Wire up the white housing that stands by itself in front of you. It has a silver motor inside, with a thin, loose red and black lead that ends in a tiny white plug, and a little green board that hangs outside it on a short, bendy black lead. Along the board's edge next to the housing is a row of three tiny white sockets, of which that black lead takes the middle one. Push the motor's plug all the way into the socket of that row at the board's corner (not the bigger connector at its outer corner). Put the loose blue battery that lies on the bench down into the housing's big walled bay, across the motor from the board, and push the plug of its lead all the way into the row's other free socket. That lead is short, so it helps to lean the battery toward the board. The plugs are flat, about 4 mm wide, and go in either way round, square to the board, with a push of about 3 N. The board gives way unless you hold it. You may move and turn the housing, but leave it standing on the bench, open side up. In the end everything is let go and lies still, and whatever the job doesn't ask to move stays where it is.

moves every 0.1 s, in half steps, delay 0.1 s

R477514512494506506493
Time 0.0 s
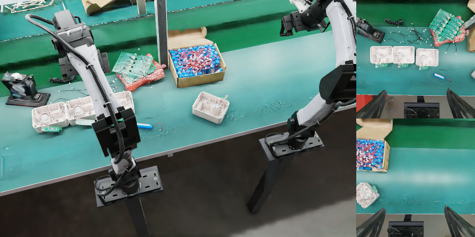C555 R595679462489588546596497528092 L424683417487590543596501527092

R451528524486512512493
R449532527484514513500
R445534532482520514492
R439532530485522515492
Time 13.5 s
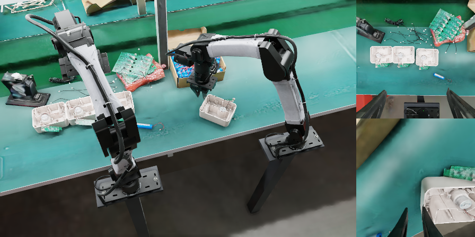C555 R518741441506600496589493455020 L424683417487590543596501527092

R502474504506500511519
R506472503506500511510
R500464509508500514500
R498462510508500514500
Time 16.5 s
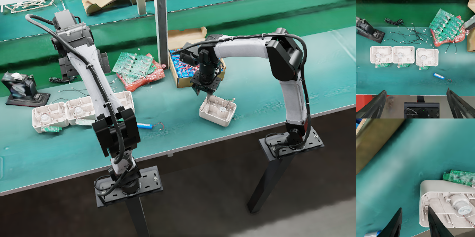C555 R520741441499600500590501456038 L424683417487590543596501527092

R518536486494500494500
R518538486494500492500
R519532485494500492500
R518528486494500492500
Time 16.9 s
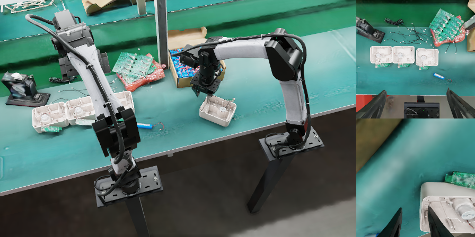C555 R520743441498600501590502456038 L424683417487590543596501527092

R518526486494500492500
R518524486494500492500
R518524486494500492500
R518524486494500492500
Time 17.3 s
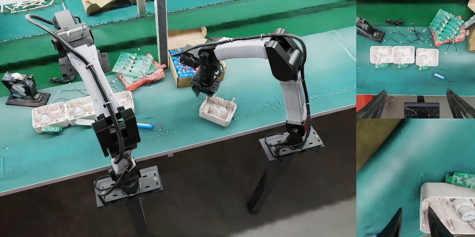C555 R520744441499600500590501456038 L424683417487590543596501527092

R513520491494500494500
R508516494
R504512495
R503510496
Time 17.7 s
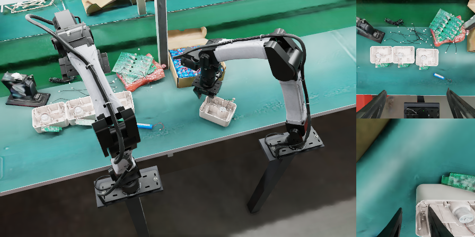C555 R522745440501600499590499456038 L424683417487590543596501527092

R501508497
R501508497
R501508497
R502504499
hold
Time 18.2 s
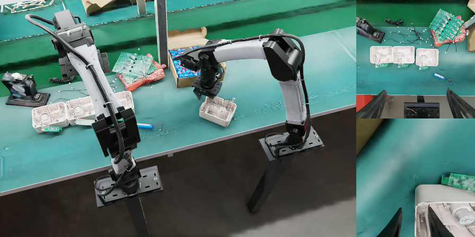C555 R522746440502600498590498456038 L424683417487590543596501527092

hold
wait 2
R500500500502500499461
R500500500502500499461
R500500500500500500485
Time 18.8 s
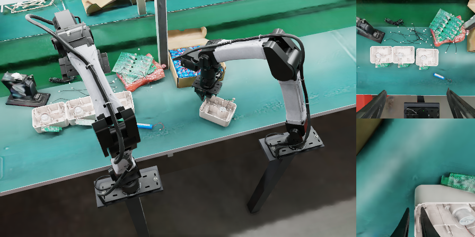C555 R522746440502600498589498455009 L424683417487590543596501527092

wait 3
R500496500
R500490500
R502488495502484499498
R502488492502468499498
R501486488503454501498
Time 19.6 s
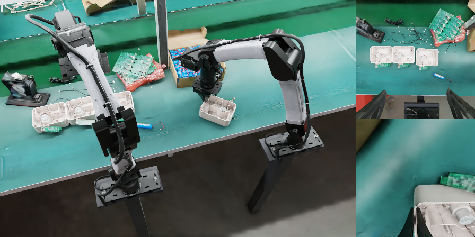C555 R522746439501600497590498457003 L424683417487590543596501527092

R505484488504444500498
R510484488506440499498
R512484489506438499498
R514484492509438500498
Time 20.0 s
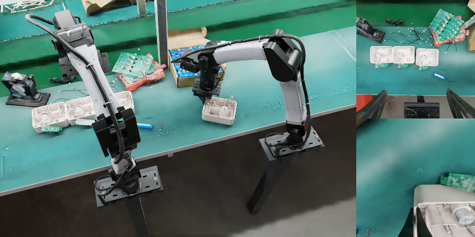C555 R521746436501600495598498480003 L424683417487590543596501527092

R515484494509438500498
R516486496511438499498
R515486499511438499498
R514486501512438501498
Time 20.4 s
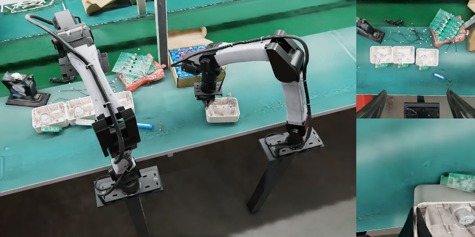C555 R523746432501600493600499507003 L424683417487590543596501527092

R513486502513438500498
R511488503514438501498
R508488502513438502498
R506486503513436502498
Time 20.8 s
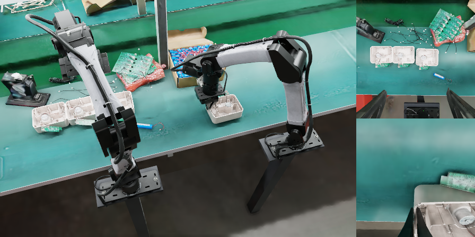C555 R524746430503600493594500534003 L424683417487590543596501527092

R505488504513436502498
R503488501512436505498
R500488500512436505498
R499488498510436506498
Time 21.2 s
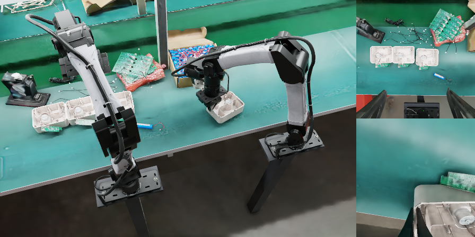C555 R526746428504600494582500558003 L424683417487590543596501527092

R496488500510434506498
R495488498508434507498
R492488498508432507498
R490488494507432510498
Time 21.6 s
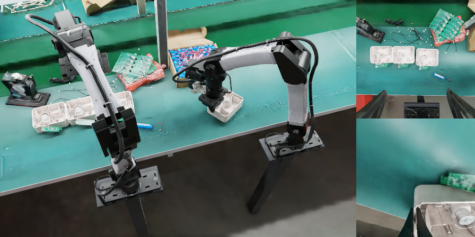C555 R528746426506600495564500577003 L424683417487590543596501527092

R488486490506432511498
R487486489504432512498
R483486489504432512498
R481486485502430512498
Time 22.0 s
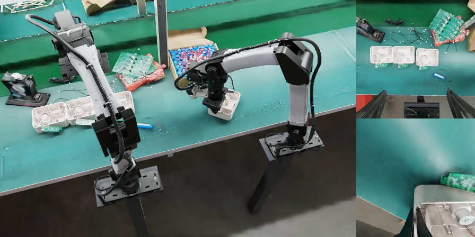C555 R531746425508600498541499591003 L424683417487590543596501527092

R479486482502430512498
R479484477500430513498
R478484476498430513498
R476486472496430514498
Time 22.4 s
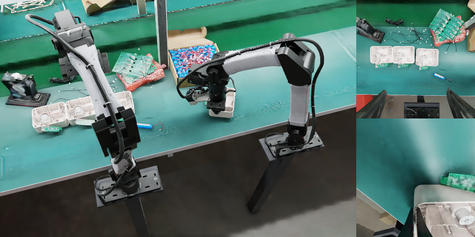C555 R532746425509600501514498599003 L424683417487590543596501527092

R477488469494430514498
R479490466493430513498
R479492461490430512498
R479492457490432512498
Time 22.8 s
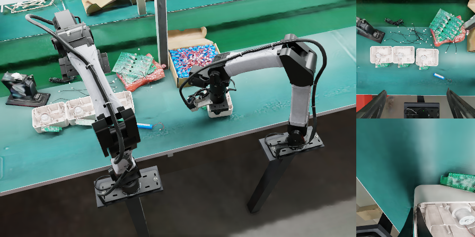C555 R532746424508600504485497599003 L424683417487590543596501527092

R480494454488432511498
R481498456487450509498
R484500461487466509498
R484500461485478510498
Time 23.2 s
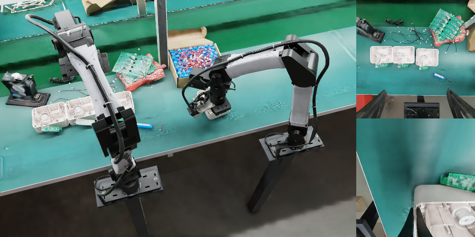C555 R532746423506600506461497592003 L424683417487590543596501527092

R484500461484484509498
R484500461484488509498
R484500461484490509498
R484500461484490509498
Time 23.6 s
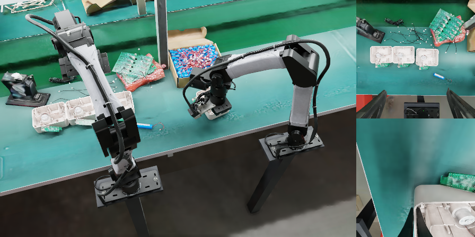C555 R532746423505600507458496590003 L424683417487590543596501527092

R484500461484490509498
R484500461484490509498
R484500461484490509498
R484500461484490509498
R484500461484490509498
R484500461484490509498
R484500461484490509498
R484500461484490509498
R500500500500500500498
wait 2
R498500496
R498500496500498500534
R498500496500498500534
R498500496500498500520
hold
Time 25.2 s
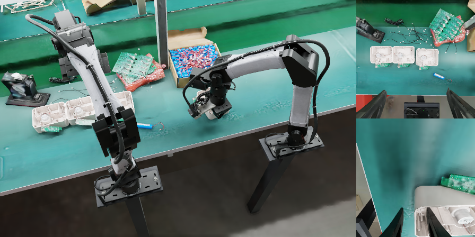C555 R532746423506600506457496590034 L424683417487590543596501527092

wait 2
R499492498496500502500
R499486498495500503500
R496480497492500506500
R494472497490500507500
R495466498490502510500
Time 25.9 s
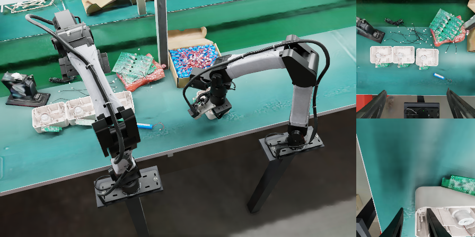C555 R532746423505600505456498590034 L424683417487590543596501527092

R489460501490502512500
R483444502493502513500
R481430503496502514500
R480438504499502514500
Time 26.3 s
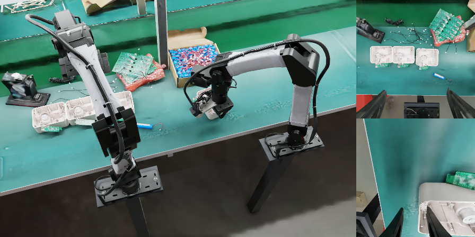C555 R534744422507600500457503590034 L424683417487590543596501527092

R480452506500502516500
R484466504499502512500
R488470502498502510500
R488470504500502509500
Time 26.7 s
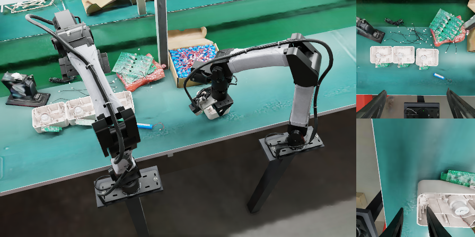C555 R533741422505600500457502590034 L424683417487590543596501527092

R488470504501502511500
R488474504501502511500
R492482502499500507500
R496492500
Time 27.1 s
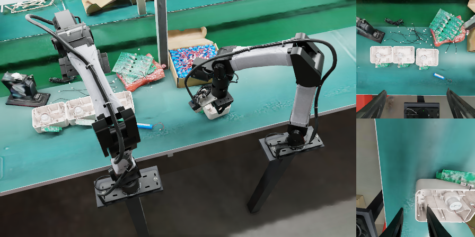C555 R531738423501600500457500590034 L424683417487590543596501527092

hold
hold
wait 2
R471504502503508505500
R440508503504516512500
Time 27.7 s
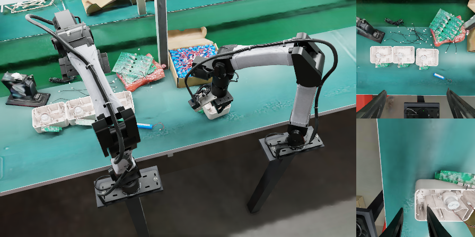C555 R531737423500600500457500590034 L424683417487590543596501527092

R426514501503520514500
R416524495501524515500
R417530490500526513500
R419526489498526513500
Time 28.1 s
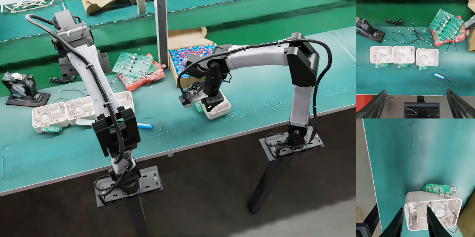C555 R519737424490599503465493593034 L424683417487590543596501527092

R418526487496528514505
R415526485495528516505
R418526483495528516500
R418528478494528514500
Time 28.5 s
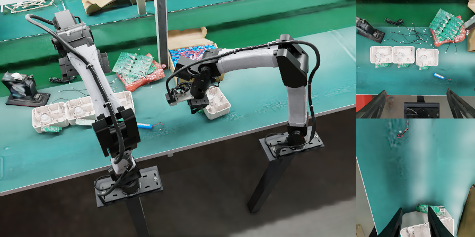C555 R506738424479598505476490597038 L424683417487590543596501527092

R414528476492528515500
R419530475491526514500
R421530472490526515500
R421530472488526516500
